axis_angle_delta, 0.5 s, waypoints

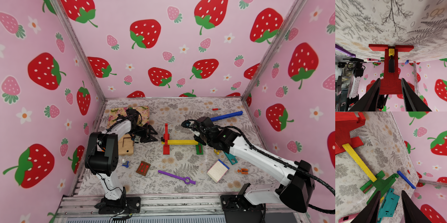R 314 -112 212, 71 5 -70, 63 -50 60, 44. L 337 134 104, 2 -77 -63, 100 3 -1, 44. Camera -107 71 893, 63 -1 -78, -2 -100 0

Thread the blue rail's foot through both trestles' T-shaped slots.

right position: 8.3 -12.3 3.6; rotation: -0.79 0.46 0.41 36.4; gripper: 4.5
left position: 0.0 0.0 0.0; gripper: 4.4
